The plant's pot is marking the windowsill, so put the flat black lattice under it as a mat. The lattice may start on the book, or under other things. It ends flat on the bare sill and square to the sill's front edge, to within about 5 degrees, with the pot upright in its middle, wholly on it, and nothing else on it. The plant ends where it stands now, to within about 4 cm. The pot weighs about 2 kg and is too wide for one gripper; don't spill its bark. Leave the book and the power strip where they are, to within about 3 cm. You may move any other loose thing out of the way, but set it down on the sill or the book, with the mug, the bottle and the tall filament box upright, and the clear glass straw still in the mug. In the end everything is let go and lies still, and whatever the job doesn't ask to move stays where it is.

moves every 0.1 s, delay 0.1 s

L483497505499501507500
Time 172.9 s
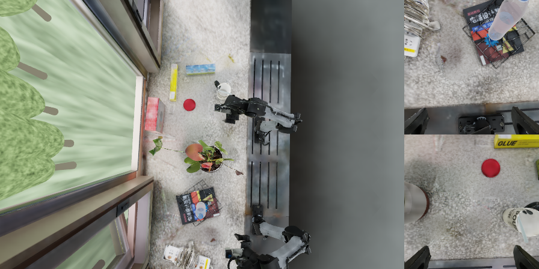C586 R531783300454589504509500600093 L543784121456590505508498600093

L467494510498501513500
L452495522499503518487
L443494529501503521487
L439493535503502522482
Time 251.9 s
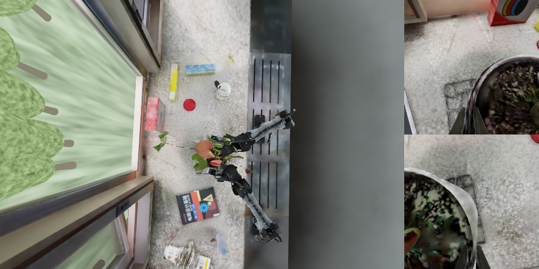C586 R527810256458591505528508596011 L512810219426562526528493596010

R496509498504502496490 L497497497501499502491
R497509500504503496490 L497497499501499503491
R498509501505503496490 L498497500
R499510502505503496490 L498498500501499503491
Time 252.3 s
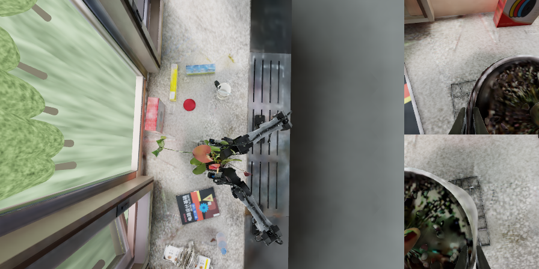C586 R524810252458591504525508596011 L511810214425562524525493597010

R499510503504503496490 L498498502
R501510506504504496490 L499498505
R501512507505504496490 L499499506
R501513507505504496490 L499501505501500502491
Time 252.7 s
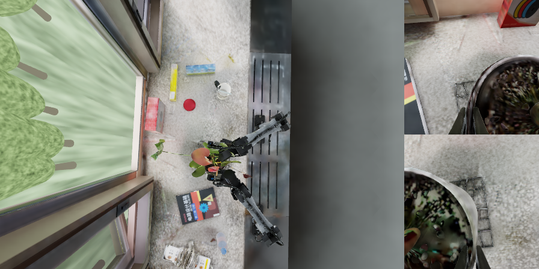C586 R523810250458591503524508597011 L510810212425562523524493597010

R501512508505504496490 L499500507
R502512509505505496490 L499499508
R503511511505505497490 L500498509501501503491
R503511511505505497490 L500498510501501503491
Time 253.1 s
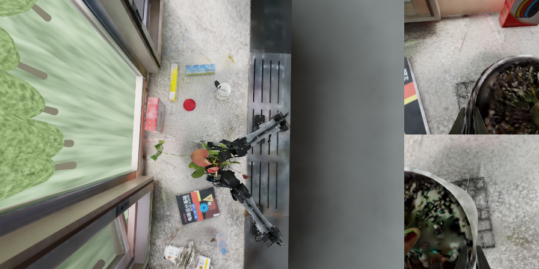C586 R523811249458591503523508597011 L510811211425562523523493597010

R503511511505505497490 L500498510501501503491
R503511511505505497490 L500498510501501503491
R504511511505505497490 L500498510501501503491
R503510511504505497490 L500498509501501503491
R504510510504505497490 L500498509
R504510510504504497490 L498498507
R504509509504503497490 L499498506
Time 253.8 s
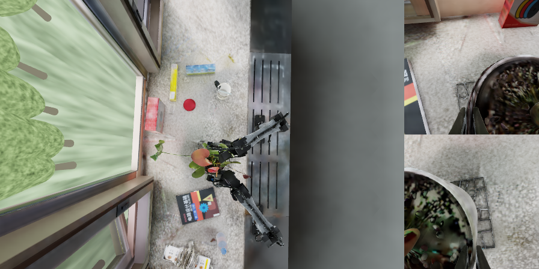C586 R523811250459591504525507597011 L509811211424561522524494597010

R504509508504502497490 L499499506
R503507507504501497490 L498499505
R503505506503501498490 L498497504503500501491
R502503505503500499490 L497495503503499501491
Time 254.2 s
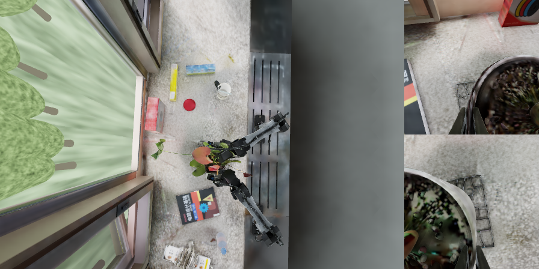C586 R523813250460592506527506596011 L510812212424562522524495597010

R502502505 L497494503503499501491
R501501504 L497494503503499501491
R501500504 L497493502504499501491
R501500503 L497493503504500501491
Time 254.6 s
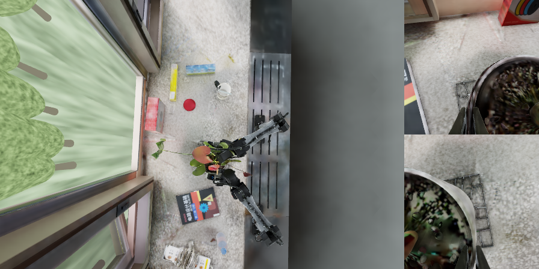C586 R524813251461592506527505596010 L510812212425562522525495597010

R500500503 L498493503503500501491
R499503503 L498497505504500502491
R499507502501499501491 L498501507505500503491
R499511502 L498506507505500503491
R499514501 L498512505504500502491
R500511498 L498514503503500500491
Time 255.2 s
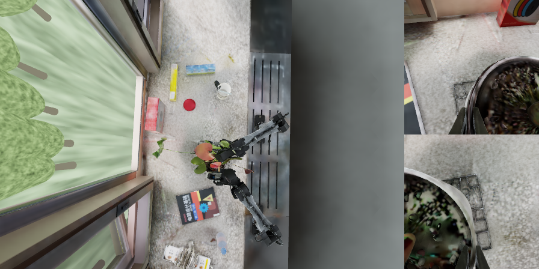C586 R524817252461592509528502596010 L510814214424561523525494597010

R500508498 L497513502502500499491
R501507498 L497512501501500498491
R501507497 L497512501
R501509497 L498515500500500497491
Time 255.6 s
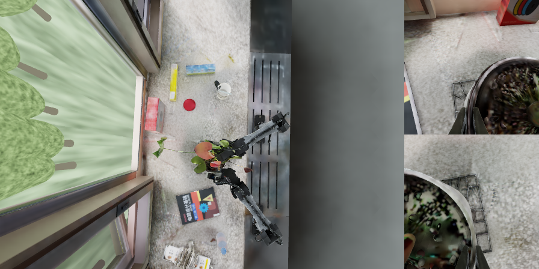C586 R523818252459591509528503596010 L510815214424561524525493597010

R502511497499499498491 L498519500499500496491
R502513497499499497491 L498522499498500494491
R503515497499499497491 L499525499498500493491
R504515497499499496491 L499524499497501493491
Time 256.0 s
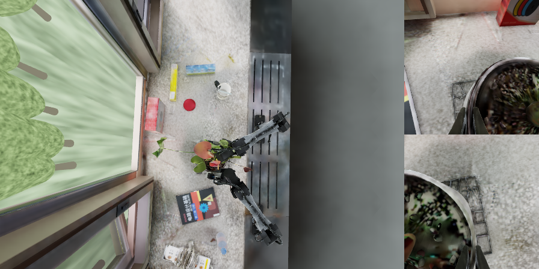C586 R523818252458590509528503596010 L510815214424561524524492597010

R505515497499498496491 L500524499497501494491
R506515497499498495491 L501523499496501494491
R506515497499498495491 L501523499496502494491
R506515497499498495491 L501523499496502494491
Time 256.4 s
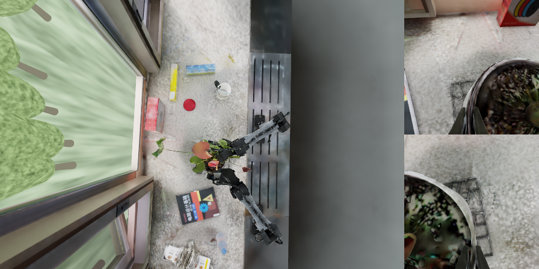C586 R522818252457590509528504596010 L510816214425561524523490597010

R507515497499498495530 L501523499496502494535
R507515497499498494530 L502522500495502495535
R509515496497499493522 L506526497493502493525
R509513490493500493500 L515549487484503487500
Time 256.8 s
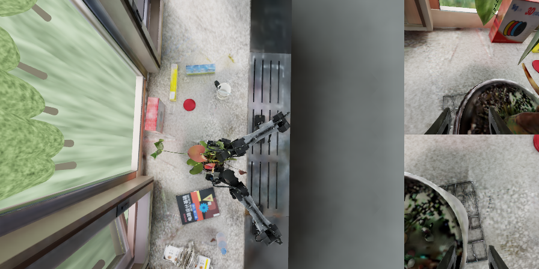C586 R522819255455588514526498596038 L505806219419550531524479595043

R509513489492500493500 L518559482481502485500
R509513489492500493500 L518556481481502485500
R509513489493500493500 L517545481483502487500
R509513489493500493500 L514529484487501490500
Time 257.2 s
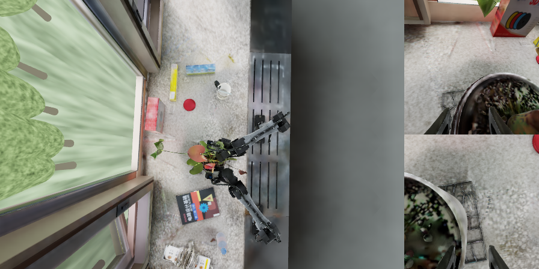C586 R522819255455588513526499596038 L507816217424558528524485596043

R509513489493500493500 L511517487490500493500
R509513489493500493500 L509513489492500495500
R509513489493500493500 L507509491494500496500
R509513489493500493500 L505507492495500497500
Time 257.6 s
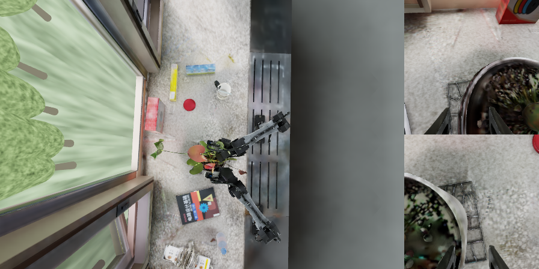C586 R522819255455588513526499596038 L508819216426562526524489596043

R509513489493500493500 L505507492496500497500
R509513489493500493500 L505507493496500497500
R509513489493500493500 L504506494496500498500
R509513489493500493500 L504506495496500498500
R509513489493500493500 L503506495497500498500
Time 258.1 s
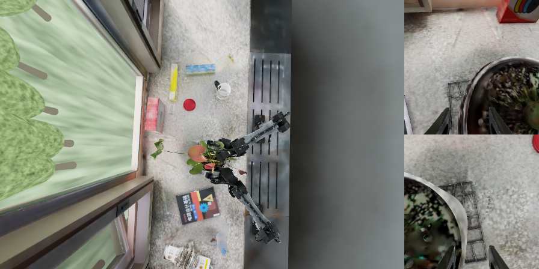C586 R522819255455588513526499596038 L509819215426563525524489596043

R509513489493500493500 L502505496497500499500
R509513489493500493500 L502505497
R509513489493500493500 L502505498
R509513489493500493500 L501505497
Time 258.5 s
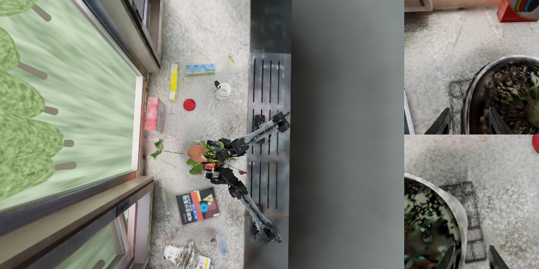C586 R522819255455588513527499596038 L509819215427563525524490597043

R509513489493500493500 L501505497
R508502493493500493500 L505495496
R508492497493500493500 L509486495
R509479499493499493500 L513474493
R510466498493499495500 L514462496
R512460498495499496500 L512453499503500502500
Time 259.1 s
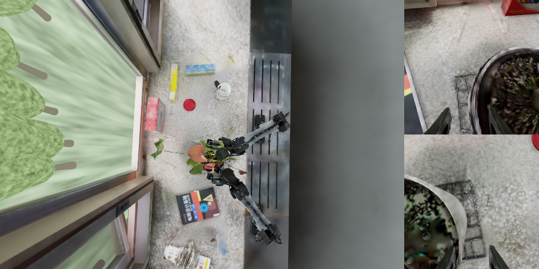C586 R523815257459590513528498596039 L513818210430569519524497597043

R514459495494498497500 L509445501507499504500
R515466505493498498500 L502444493510498506500
R516473517493498499500 L496445486513498508500
R519479534492498499500 L491451474513498509500
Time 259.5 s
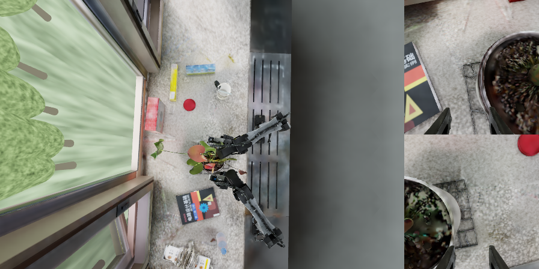C586 R526806262462591515529496596039 L519811205433572516525501597043

R520481542492497500500 L489458465513499508500
R520487538492495500500 L489468466511500507500
R517492529492493500500 L490471474511501508500
R509495508491492500500 L491473493511503508500
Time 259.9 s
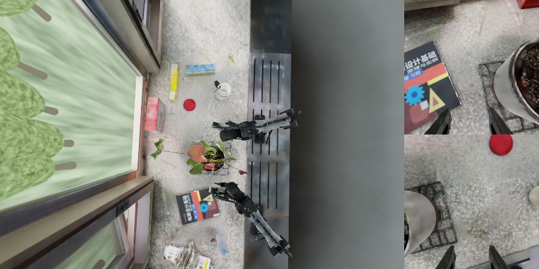C586 R532802281463591517534496594039 L518807189432572515521500598043

R502497492491492501500 L490474506511503509500
R498496483491492502500 L488472515512503509500
R497496481491494503500 L488472516512502509500
R496495482491495503500 L488472515512501510500
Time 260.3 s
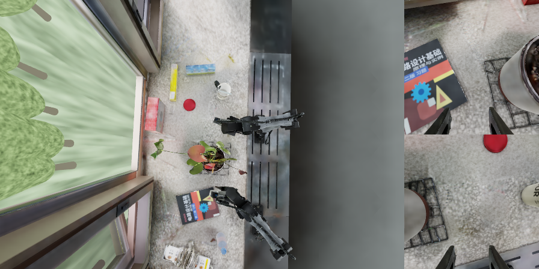C586 R534802284464592516530495595039 L519808187433573516523500597043

R496494483491496504500 L487471515512501510500
R496494484492497504500 L487472514512500510500
R496494488493497504500 L488474513511500509500
R496494492495499503500 L490478511509500508500
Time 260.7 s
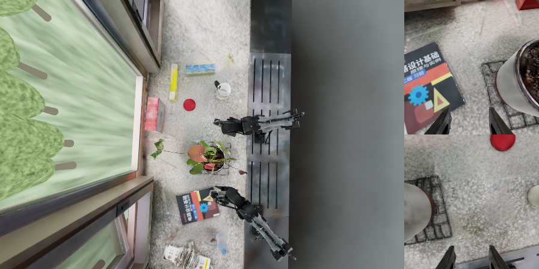C586 R534802281463592510527501596039 L518805188431570520524496597043

R496496496497500502500 L492483509507500506500
R497497499 L493488507505500504500
R497497500 L496492505503500503500
R498497501 L497494503
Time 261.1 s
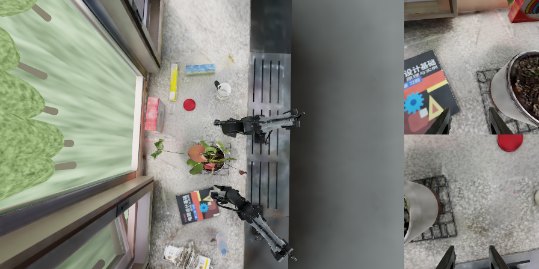C586 R533802280462592507526504596039 L516801190428565523524492597043

R498498501 L499498501
hold
hold
hold
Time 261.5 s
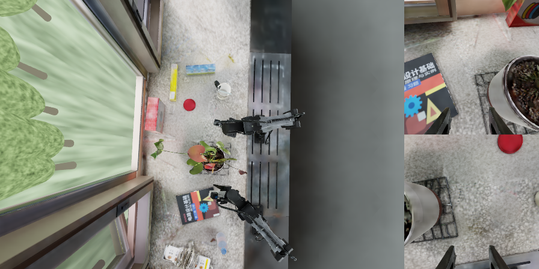C586 R533801280461592507526504596039 L515800191427564524524491597043

hold
hold
hold
hold
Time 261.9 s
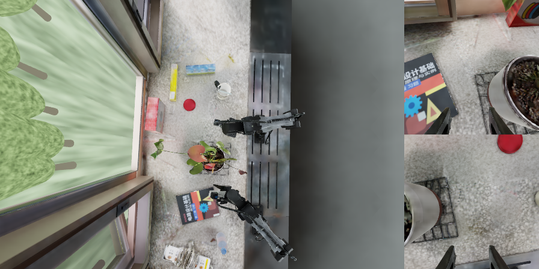C586 R533801280461592507527504596039 L515800191427564524524491597043

hold
hold
hold
hold
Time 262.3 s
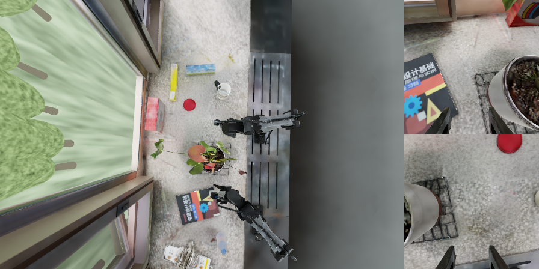C586 R533801280461592507527504596039 L515800191427564524524491597043

hold
hold
hold
hold
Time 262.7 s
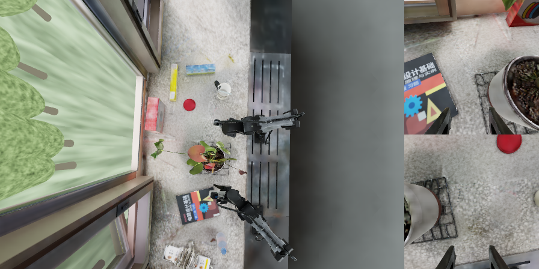C586 R533801280461592507527504596039 L515800191427564524524491597043

done
